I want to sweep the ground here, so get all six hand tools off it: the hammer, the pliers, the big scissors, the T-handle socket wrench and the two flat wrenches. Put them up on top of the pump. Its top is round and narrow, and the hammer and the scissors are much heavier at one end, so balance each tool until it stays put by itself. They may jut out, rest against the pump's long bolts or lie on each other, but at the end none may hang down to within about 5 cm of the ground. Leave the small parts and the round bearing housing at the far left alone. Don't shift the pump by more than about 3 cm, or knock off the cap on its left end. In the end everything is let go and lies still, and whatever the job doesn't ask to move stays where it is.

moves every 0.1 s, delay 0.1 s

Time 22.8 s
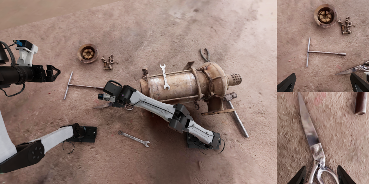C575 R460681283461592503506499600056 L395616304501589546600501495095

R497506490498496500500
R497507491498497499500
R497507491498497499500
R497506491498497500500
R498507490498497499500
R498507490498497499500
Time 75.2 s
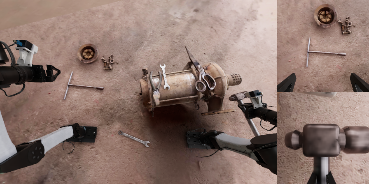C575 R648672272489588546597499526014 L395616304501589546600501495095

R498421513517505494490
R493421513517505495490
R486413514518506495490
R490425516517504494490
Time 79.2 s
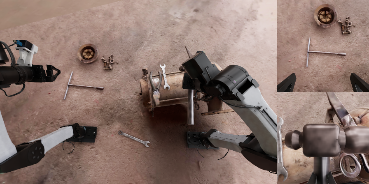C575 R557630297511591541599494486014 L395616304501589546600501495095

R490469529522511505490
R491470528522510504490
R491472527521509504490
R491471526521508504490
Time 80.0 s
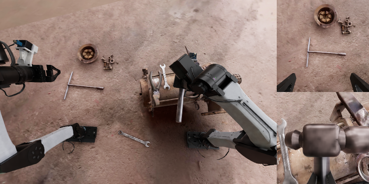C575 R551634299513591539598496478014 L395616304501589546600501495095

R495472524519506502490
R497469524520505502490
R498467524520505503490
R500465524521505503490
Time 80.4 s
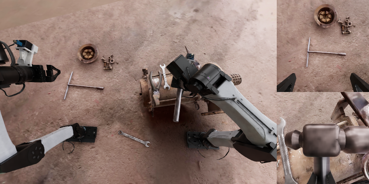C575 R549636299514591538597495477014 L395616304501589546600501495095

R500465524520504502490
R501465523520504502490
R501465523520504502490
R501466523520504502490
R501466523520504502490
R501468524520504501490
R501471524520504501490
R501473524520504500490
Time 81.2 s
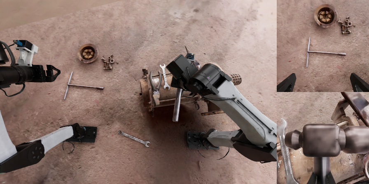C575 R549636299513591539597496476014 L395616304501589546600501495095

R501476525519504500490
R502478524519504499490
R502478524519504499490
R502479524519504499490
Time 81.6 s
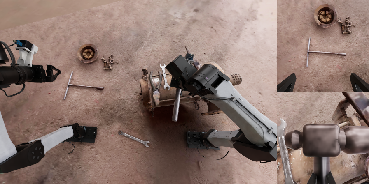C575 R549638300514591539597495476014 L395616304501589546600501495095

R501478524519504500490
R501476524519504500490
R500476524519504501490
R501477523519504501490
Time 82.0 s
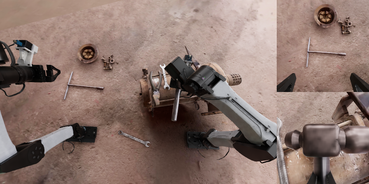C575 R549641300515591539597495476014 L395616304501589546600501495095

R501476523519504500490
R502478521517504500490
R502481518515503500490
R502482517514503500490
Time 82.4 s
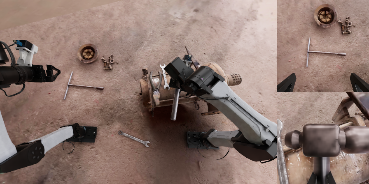C575 R549641301515590540597495476014 L395616304501589546600501495095

R502485515513503499490
R502487514512503499490
R503488513511503499490
R503491512510503498490
R503494510508502498490
R503495510508502498490
R503497508506502498490
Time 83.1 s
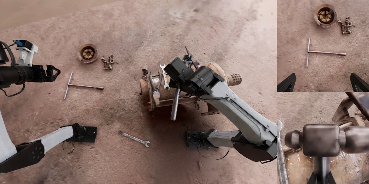C575 R549641301515590541597495476014 L395616304501589546600501495095

R503500507505502497490
R504501507504502497490
R504503505503502496490
R504506504502502496490
R504507503501501496490
R504510502500501495490
R504512501499501495490
R504513500498501495490
R505516499497501494490
R505519497496501494490
R505520497496501494490
R504522496496501494490
R500500500500500500490
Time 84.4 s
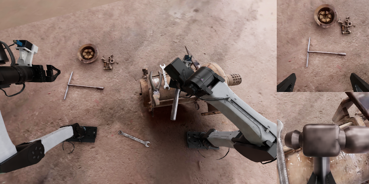C575 R549641301515590541597495476014 L395616304501589546600501495095

hold
hold
hold
R499501499500500500532
R499501499500500500532
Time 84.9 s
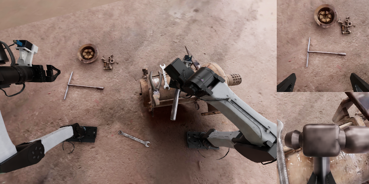C575 R549641301515590542597495476017 L395616304501589546600501495095

R499501500500500500525
hold
hold
hold
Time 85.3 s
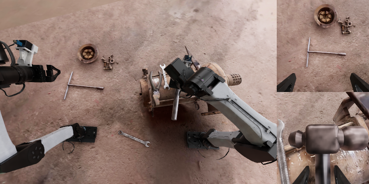C575 R548641301514590541597496476045 L395616304501589546600501495095

hold
R501498500
R501494500
R501489500
R500484502
R498480501501497500500
R498478500502494499500
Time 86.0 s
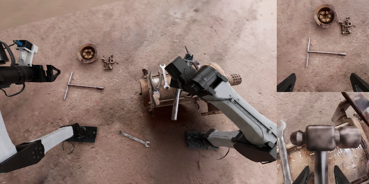C575 R549637301514590541597496476045 L395616304501589546600501495095

R493476495503489499500
R487475490504485499500
R477476482505481500509
R470476477506479502509
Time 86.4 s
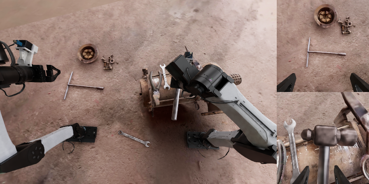C575 R546632299511590543599495486047 L395616304501589546600501495095

R474477480506483503505
R472480480506484504500
R469484481506485504500
R466486479506484504500
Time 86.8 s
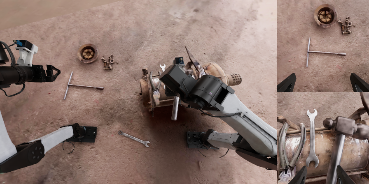C575 R537629291502588547600495504054 L395616304501589546600501495095

R462486479507484505500
R461486481507485506500
R462487483507486506500
R461488483507486506500
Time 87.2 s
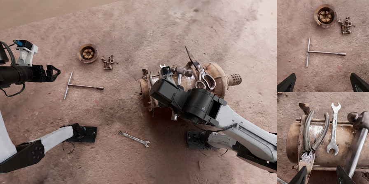C575 R526628282493588548597496522054 L395616304501589546600501495095

R459491483507486505500
R458493483507486505500
R458498482506486505500
R459501482506486504500
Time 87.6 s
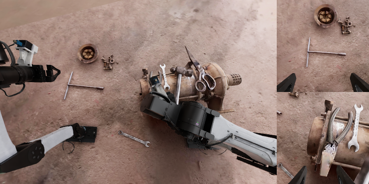C575 R515627274482586548593498538054 L395616304501589546600501495095

R461502482506487504500
R462510480506487503500
R464516478505486503500
R468518479505487503500
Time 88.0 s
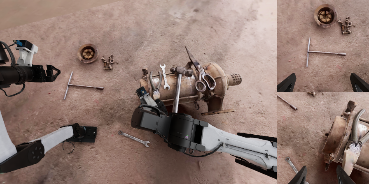C575 R505629266473584547586499551054 L395616304501589546600501495095

R470520478505487503500
R470522477504487504500
R472523477504487504500
R475524477503488505500
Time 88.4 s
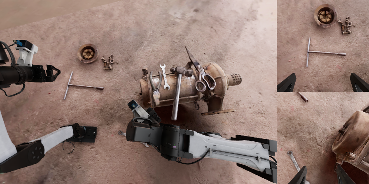C575 R498640257468584543577496564054 L395616304501589546600501495095

R476525476503488505500
R477524476502488505500
R478523475502487506500
R479525475501487506500
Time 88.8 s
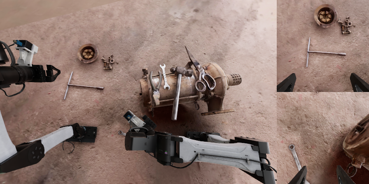C575 R495649250465584541569494572054 L395616304501589546600501495095

R481526475501488506500
R481525474501488506500
R480526473501488507500
R481527474500488506500
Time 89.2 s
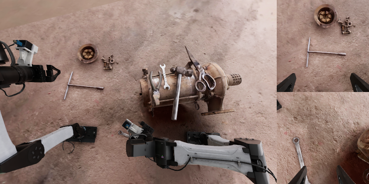C575 R493659242460584536560494580054 L395616304501589546600501495095

R482530474500488505500
R482531474500488505500
R483529475500488506500
R485519481500491506500
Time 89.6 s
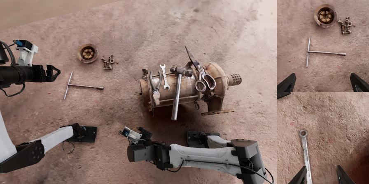C575 R491670234456584531550494586054 L395616304501589546600501495095

R485514484500493506500
R485511486500494506500
R488513486500494505500
R491514486500494504500
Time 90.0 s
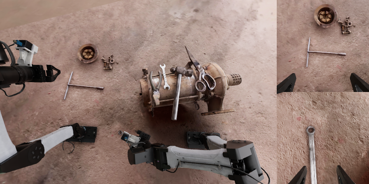C575 R489676230453584528544495590054 L395616304501589546600501495095

R491511488500494504500
R491508490500495504500
R491507491500496504500
R492508491500496503500
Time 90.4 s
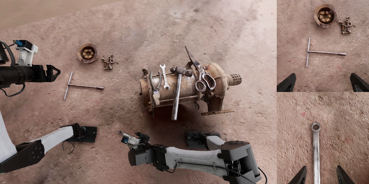C575 R489679227451583526540495591054 L395616304501589546600501495095

R493509491500496503500
R494508492500496503500
R495505494500497503500
R495503495500498503500
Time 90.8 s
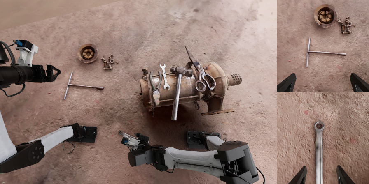C575 R488682225450583525538495592054 L395616304501589546600501495095

R494501496500498503500
R495502496
R496502496
R496502496
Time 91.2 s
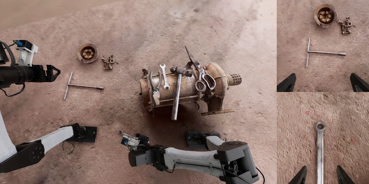C575 R488682225449583524538496593054 L395616304501589546600501495095

R496502497
R496502497
R496502497
R496502497
R496503497
R497502497
R498501497
R498500498
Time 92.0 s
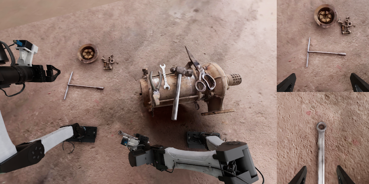C575 R487682225449582524537496593054 L395616304501589546600501495095

R498500498
R498500499
hold
hold
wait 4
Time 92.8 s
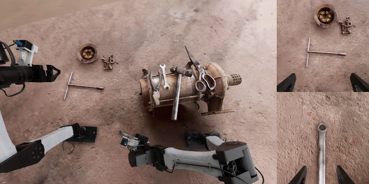C575 R487682224448582524537496593054 L395616304501589546600501495095

hold
hold
hold
R500504500
R500506500
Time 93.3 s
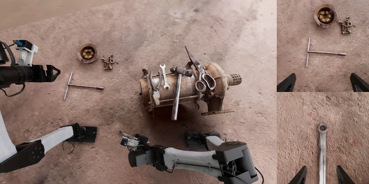C575 R487682224447582524536496593054 L395616304501589546600501495095

R499508500
R499507500
R498507500
R497506500
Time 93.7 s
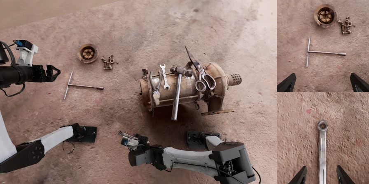C575 R487685224448582524536496593054 L395616304501589546600501495095

R497506500
R497507500
R497506501
R498507500
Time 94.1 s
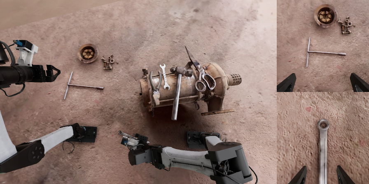C575 R486688224448582524536496593054 L395616304501589546600501495095

R498506500
R499505501
R499505500
R499506500
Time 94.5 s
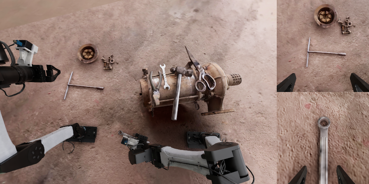C575 R486690224448582524536496593054 L395616304501589546600501495095

R499505500
R500506500
R500500500
R500500500500500500500
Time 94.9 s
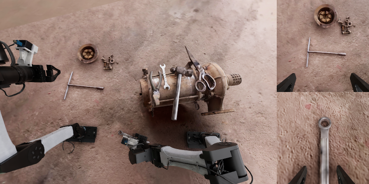C575 R485691224446581524536497593054 L395616304501589546600501495095

hold
hold
R501500500500500499460
R501500500500500499460
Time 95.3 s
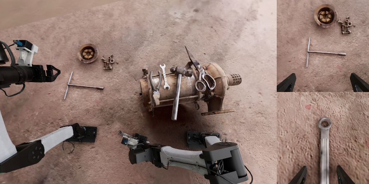C575 R485691224446581524536497593044 L395616304501589546600501495095

R501500500500500500466
R501500500500500499472
R501500500500500499472
R501500500500500499472
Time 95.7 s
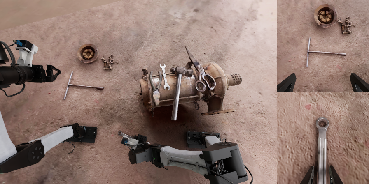C575 R485691224446581524536497593029 L395616304501589546600501495095

R500494500
R499487500500500500490
R498474500
R498462500500500501490
R497448502499499502490
R495436505499497504490
